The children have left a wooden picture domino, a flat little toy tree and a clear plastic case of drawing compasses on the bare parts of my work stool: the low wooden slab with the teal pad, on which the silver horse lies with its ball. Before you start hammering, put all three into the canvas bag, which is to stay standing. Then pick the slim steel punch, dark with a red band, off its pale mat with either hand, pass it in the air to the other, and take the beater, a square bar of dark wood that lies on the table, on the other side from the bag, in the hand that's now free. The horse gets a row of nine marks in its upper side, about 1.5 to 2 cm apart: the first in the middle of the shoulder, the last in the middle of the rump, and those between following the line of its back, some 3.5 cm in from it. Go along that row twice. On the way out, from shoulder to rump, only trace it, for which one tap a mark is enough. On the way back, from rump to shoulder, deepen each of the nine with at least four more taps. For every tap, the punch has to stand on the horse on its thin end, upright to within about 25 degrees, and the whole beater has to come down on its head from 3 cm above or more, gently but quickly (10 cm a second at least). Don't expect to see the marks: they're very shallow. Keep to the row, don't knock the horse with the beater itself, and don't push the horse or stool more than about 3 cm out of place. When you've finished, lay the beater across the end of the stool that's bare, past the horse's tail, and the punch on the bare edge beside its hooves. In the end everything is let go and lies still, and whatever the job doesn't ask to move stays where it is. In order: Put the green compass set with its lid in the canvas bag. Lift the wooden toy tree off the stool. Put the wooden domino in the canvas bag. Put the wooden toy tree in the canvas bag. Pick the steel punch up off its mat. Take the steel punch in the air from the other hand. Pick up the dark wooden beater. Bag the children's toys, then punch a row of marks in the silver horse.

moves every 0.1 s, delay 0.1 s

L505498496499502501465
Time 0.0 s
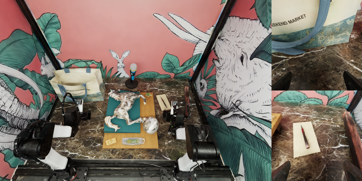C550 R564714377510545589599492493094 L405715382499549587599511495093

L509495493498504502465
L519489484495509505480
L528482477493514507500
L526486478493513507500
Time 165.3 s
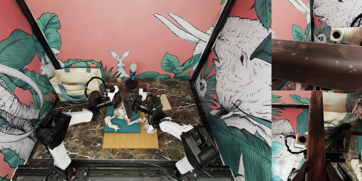C550 R481664366411500546500600500031 L485677381591506541542497409009

R501454501497500499490 L500503500
R501452500 L500503500
R501485499496500499490 L500503500
R501520499494500498490 L500504500
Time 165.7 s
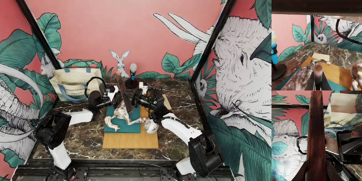C550 R481649366411498546499600502031 L485677381591506541542497409009

R500548500493500497490 L500503500
R499559501493500498490 L500504500
R499557503496500499490 L500504500
R499551503 L500504500
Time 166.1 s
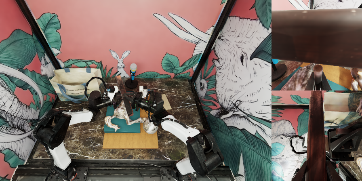C550 R482661365411503546502600497031 L485677381591506541542497409009

R499514502 L500503500
R500494501497500500490 L500503500
R500482501494500498490 L500504500
R500481501494500498490 L500503500
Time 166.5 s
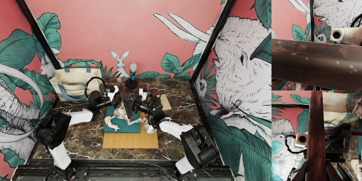C550 R481664366411500546500600500031 L485677381591506541542497409009

R500461501496500499490 L500489500501500499492
R500449500496500499490 L500474500502500498492
R500459500496500499490 L500474500
R501476498496500499490 L500475500503500498492
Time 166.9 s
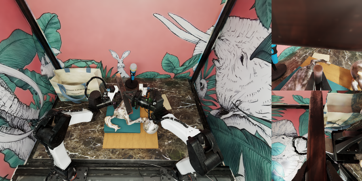C550 R481652367411500546500600500031 L485677381591507541542496409009

R501499498494500498490 L500475499504500498492
R499512501492500497490 L500475499505500497492
R499509501494500498490 L499475499505500497492
R499505501496499499490 L499474499505500497492
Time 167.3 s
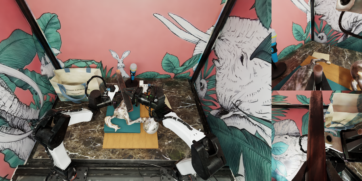C550 R482648366411501546500600500031 L485677382591508542542495409009

R499503501497500500490 L500475499505500497492
L500476499506500497492
L501476500507501496492
R500499502 L500477501508500496492
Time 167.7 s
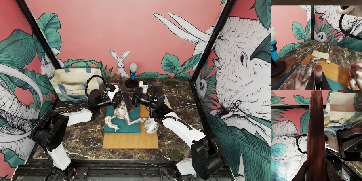C550 R482649366411503546501600496031 L484677381590511542542493410009

R500498502 L501477501508501496492
R500498501 L501477501508501496492
R499499501 L501478500507501496492
L500482500506500497492
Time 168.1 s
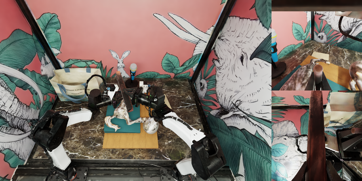C550 R482649366411502546501600496031 L485675381591509541542495409009

L500488499504500498492
L500495500
R500498500
R500498500 L500502501
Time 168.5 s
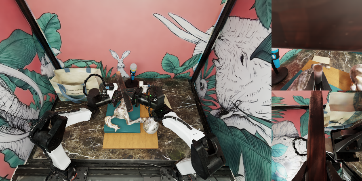C550 R481649366411503546501600496031 L485671381591504542542498409009

R500498500 L500503501
L500503501
L500504500
L500504500
L500504500
L500504500
L500504500
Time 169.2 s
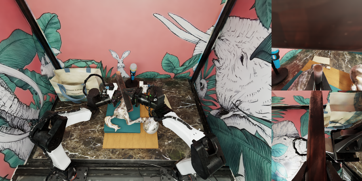C550 R481649366411502546501600496031 L485671381591504542542499409009

L500503500
L500504500
R503500508 L502502509
R505500517 L504500518
R504500516 L504510518
R503502509 L501525513
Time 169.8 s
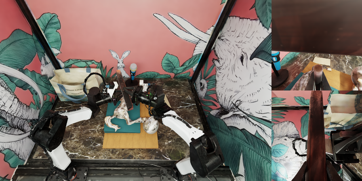C550 R482648369412502547500600497031 L486669384591503542542500409009

R501502500 L498538505494500503492
R500501498 L497539502492500503492
R500516498 L497528500494500503492
R500530498 L497520500496500502492
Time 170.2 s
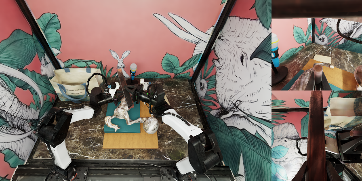C550 R483648371412502547500600497031 L486675386591506541542497409009

R500546498 L497516500497500502492
R500559499497500498490 L497516500497500501492
R501559499497500498490 L497514500
R501553498 L497512501499500501492
